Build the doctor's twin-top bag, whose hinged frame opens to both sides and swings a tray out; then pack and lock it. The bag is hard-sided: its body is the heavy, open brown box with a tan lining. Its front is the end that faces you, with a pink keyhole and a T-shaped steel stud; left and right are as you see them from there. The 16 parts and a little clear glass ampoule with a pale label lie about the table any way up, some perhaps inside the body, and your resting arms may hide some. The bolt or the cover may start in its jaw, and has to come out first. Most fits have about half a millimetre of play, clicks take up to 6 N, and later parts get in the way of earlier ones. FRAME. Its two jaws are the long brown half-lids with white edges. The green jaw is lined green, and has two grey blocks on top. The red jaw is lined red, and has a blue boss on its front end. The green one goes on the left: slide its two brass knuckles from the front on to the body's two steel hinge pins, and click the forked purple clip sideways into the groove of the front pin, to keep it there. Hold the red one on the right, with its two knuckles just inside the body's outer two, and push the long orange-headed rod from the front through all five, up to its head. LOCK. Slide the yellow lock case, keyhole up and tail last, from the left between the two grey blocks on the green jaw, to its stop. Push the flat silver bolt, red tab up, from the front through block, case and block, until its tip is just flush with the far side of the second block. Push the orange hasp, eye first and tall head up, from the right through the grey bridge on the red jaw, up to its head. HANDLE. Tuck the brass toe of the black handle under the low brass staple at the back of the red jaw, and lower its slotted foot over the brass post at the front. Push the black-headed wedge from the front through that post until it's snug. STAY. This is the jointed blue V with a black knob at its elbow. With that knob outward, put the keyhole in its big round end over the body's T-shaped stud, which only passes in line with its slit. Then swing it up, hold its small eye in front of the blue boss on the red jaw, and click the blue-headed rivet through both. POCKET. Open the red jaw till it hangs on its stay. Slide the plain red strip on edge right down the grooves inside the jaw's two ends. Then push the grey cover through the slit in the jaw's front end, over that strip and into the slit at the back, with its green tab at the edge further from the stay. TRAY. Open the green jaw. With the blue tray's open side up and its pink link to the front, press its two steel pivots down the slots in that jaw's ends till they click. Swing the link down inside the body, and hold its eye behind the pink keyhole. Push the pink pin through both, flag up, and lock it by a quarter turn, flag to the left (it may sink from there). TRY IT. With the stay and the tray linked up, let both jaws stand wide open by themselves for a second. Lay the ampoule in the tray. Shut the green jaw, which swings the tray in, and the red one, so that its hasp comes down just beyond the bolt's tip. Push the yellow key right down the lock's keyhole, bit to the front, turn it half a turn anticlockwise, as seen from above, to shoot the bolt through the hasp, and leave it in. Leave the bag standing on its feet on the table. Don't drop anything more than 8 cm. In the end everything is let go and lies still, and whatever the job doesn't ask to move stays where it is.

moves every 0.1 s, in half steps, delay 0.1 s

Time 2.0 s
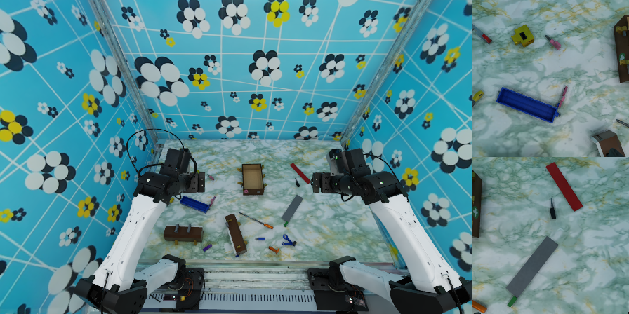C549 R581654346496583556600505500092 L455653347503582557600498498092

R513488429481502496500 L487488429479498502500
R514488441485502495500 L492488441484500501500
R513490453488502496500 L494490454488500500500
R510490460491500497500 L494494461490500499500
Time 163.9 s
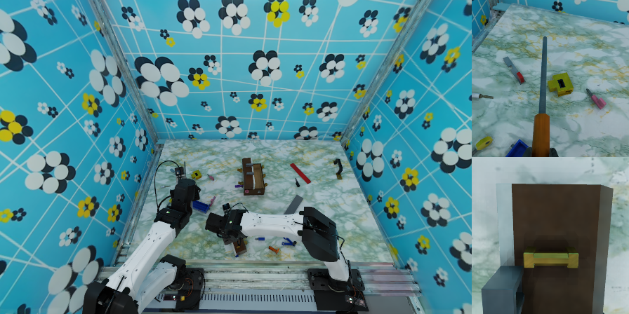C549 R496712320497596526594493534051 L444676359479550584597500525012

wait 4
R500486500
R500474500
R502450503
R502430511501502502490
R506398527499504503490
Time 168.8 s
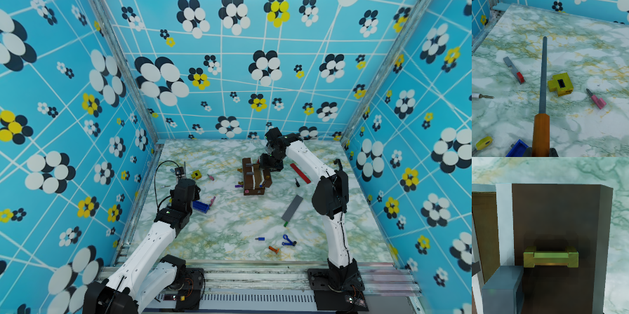C549 R532694390470594515595530502051 L444676359479550584597500525012

R490462507511500510490
R488460508511500510490
R488460508511500510490
R488460508511500510490
R488462508511500510490
R490462507511500510490
R490462507511500510490
R490462507511500510490
R492462505511500510490
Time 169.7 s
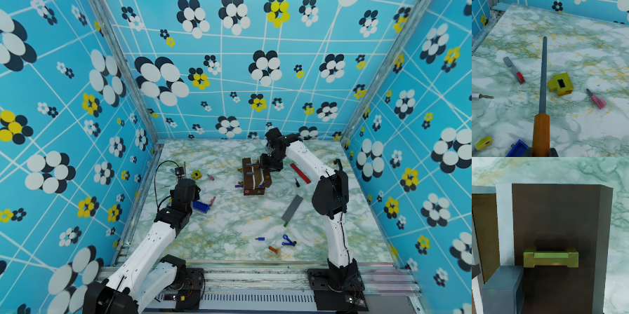C549 R532694390470594516595530502051 L444676359479550584597500525012

R492464505510500508490
R493464504510500508490
R493464504510500508490
R493464504510500508490
R492464503510500508490
R492464503510500508490
R493464504510500508490
R492464503510500508490
R492464503510500508490
R494464502510500508490
R494464502510500508490
R494464502510500508490
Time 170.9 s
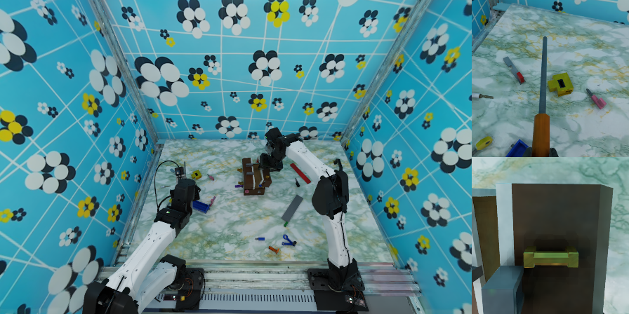C549 R532693391469594516595531503051 L444676359479550584597500525012

R493464504510500508490
R493464504510500508490
R491470504510500508490
R488474503510500508490
R487478502510500508490
R484482501508500509490
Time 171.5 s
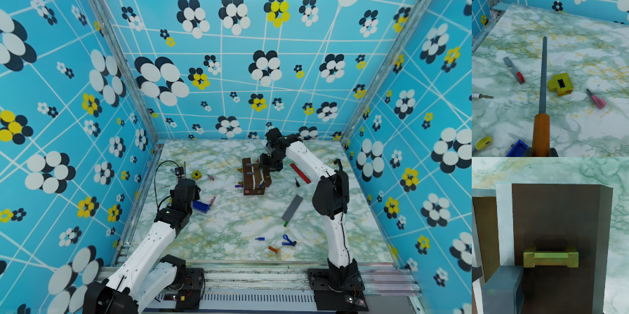C549 R532694391469594517595531503051 L444676359479550584597500525012

R483488499508500509490
R481492500508500509490
R482490498505500508490
R482490498504500507490
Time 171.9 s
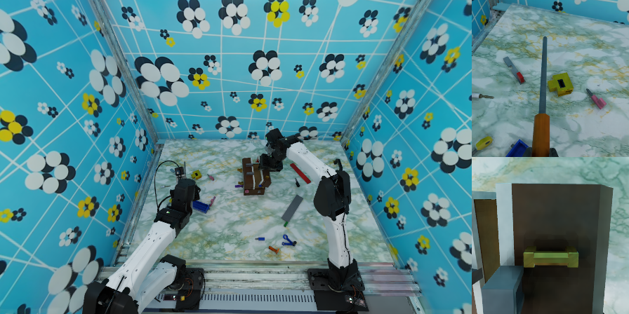C549 R532694391468593519595532503051 L444676359479550584597500525012

R482488498504500507490
R483488497504500507490
R483490497503498505490
R485490495503498505490
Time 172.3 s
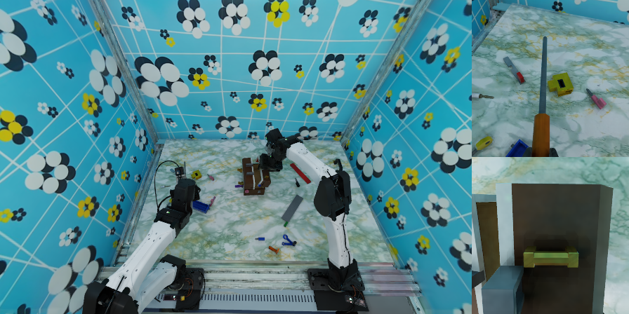C549 R531694391468593520595532503051 L444676359479550584597500525012

R485488495503498505490
R485488495502498506490
R485488495502498506490
R485488495503498505490
R485490495503498505490
R485488495503498505490
R485488495503498505490
R485490495502498506490
R485488495502498506490
R485488495503498505490
R485488495503498505490
R485488495503498505490
R485488495502498506490
R485490495502498506490
R485490495503498505490
R485490495503498505490
R485490495502498506490
R485490495502498506490
R485490495502498506490
R481486493503498508490
R478484493503498508490
R482486495503498508490
R489488498502500506490
R489488498502500506490
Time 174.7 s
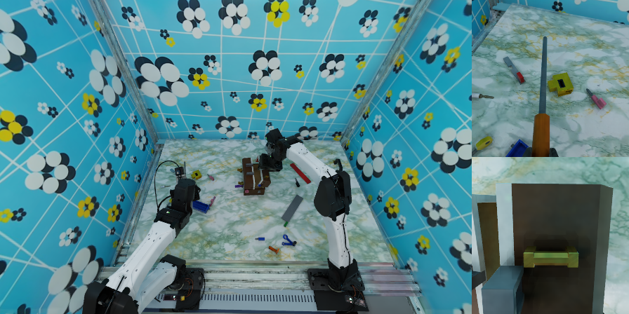C549 R531694392468593520595532503051 L444676359479550584597500525012

R492490498
R492490498
R492490498
R492490498
R492490498
R492490498
R492490498
R492490498
R492490498
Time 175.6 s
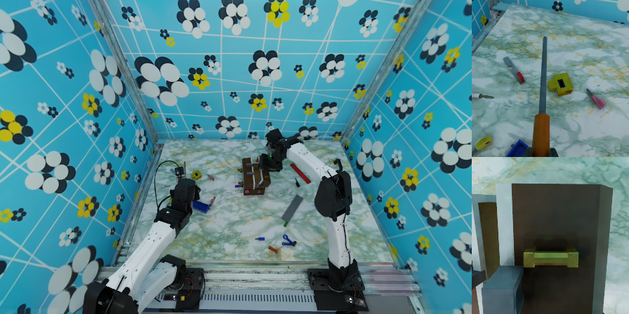C549 R531694391467592521594533503051 L444676359479550584597500525012

R493492500
R493494500
R496496501
R497498502
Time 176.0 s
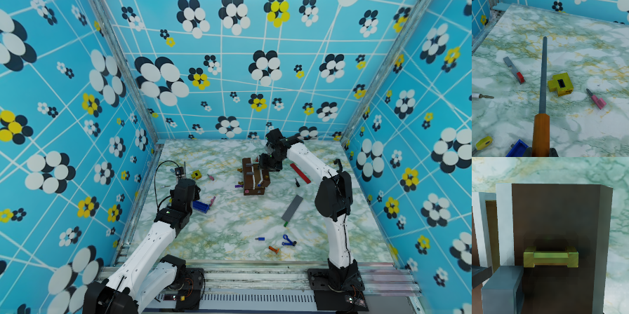C549 R531693391465592520594535503051 L444676359479550584597500525012

hold
R504502502
R511502505503500493490
R514502507504502492490
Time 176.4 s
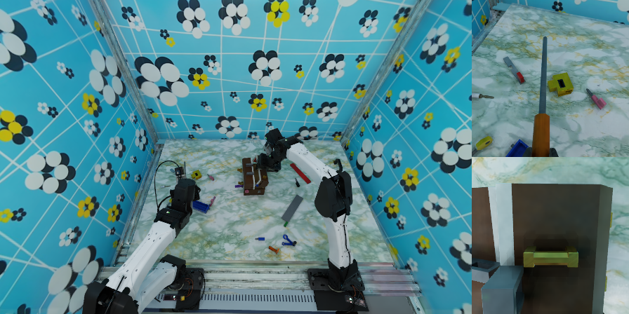C549 R528692390462591519592538503051 L444676359479550584597500525012

R515502509503502491490
R515502509503502491490
R515500509504502492490
R517500511504502492490
R518500510503502491490
R518500510503502491490
R517500511504502492490
R517500511504502492490
R518500510503502491490
R514500507503500491490
R512500507503500491490
R512500507503500491490
R513500508504500492490
R515500509504502492490
R518500510503502491490
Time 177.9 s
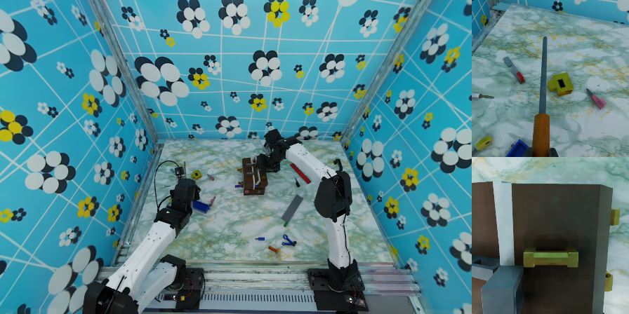C549 R527693390462591518592538504051 L444676359479550584597500525012

R518500510503502491490
R518502510503502491490
R518500510503502491490
R518500510503502491490
R518500510503502491490
R518500510503502491490
R518500510503502491490
R517500511504502492490
R514500510504502492490
R513502508504500495490
R510502508
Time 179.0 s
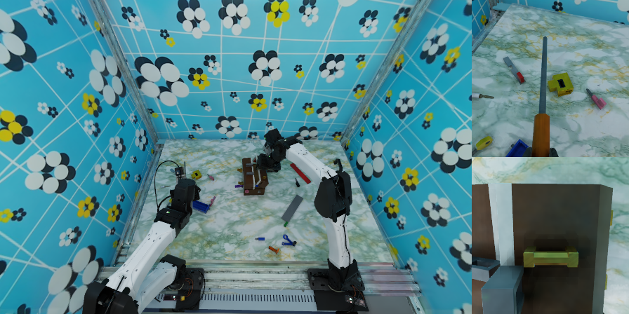C549 R528692390464591519593536503051 L444676359479550584597500525012

R509502506
R509502506
R509502506
R509502506
R509502506
R506502506
R505502504
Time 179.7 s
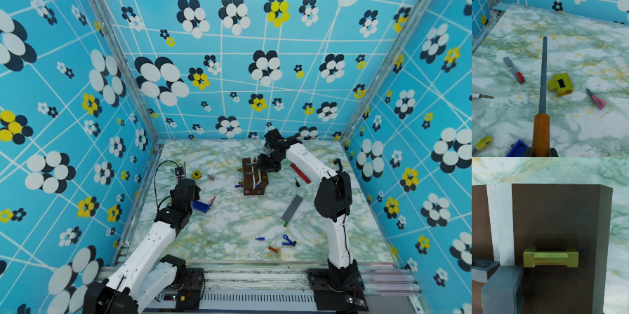C549 R529693390464591520593536504051 L444676359479550584597500525012

R502502503
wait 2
R505502508
R510502512501502497490
R510504515
R509506518
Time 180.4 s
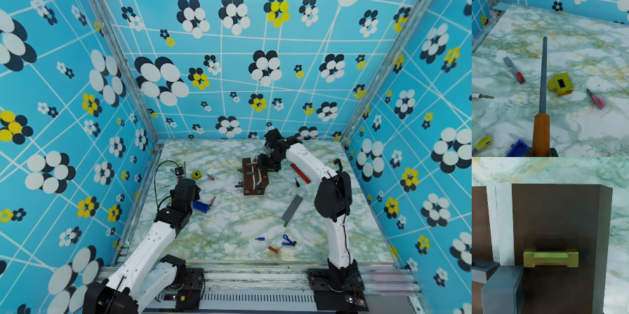C549 R529692391465591521594535505051 L444676359479550584597500525012

R503516508502502499490
R497528499502500499490
R495530496
R498522497
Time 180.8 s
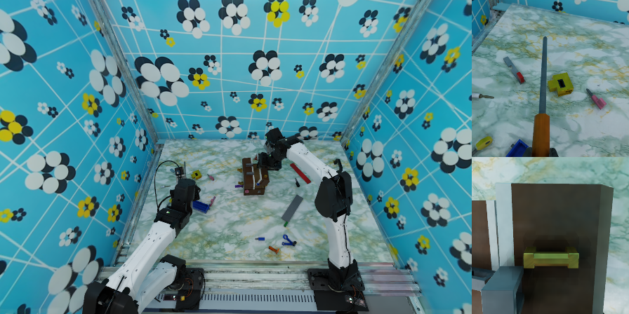C549 R530692392465591524594535505051 L444676359479550584597500525012

R497524492502500499490
R498524489
R498522489
R495520489
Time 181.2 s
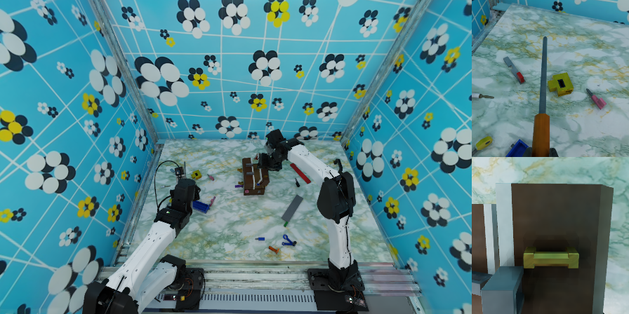C549 R530693393465590527594535505051 L444676359479550584597500525012

R495520489
R495520489
R495520489
R494520487
R495520489
R495520489
R494520487494500499490
R494520487494500499490
R494520487494500499490
R494520487493500500490
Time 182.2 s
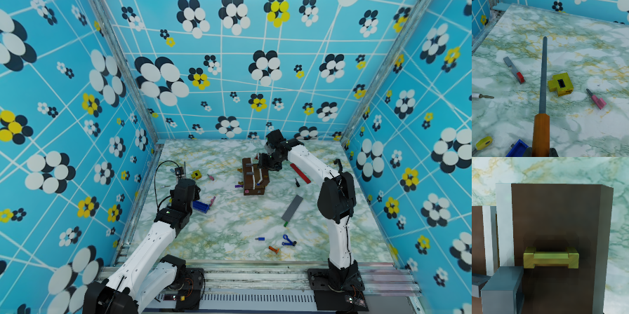C549 R530693393465590527594535506051 L444676359479550584597500525012

R494520487493500500490
R494518487493500500490
R494520487493500500490
R494518487493500500490
R494520487493500500490
R494520487493500500490
R494520487493500500490
R494520487493500500490
R494520487493500500490
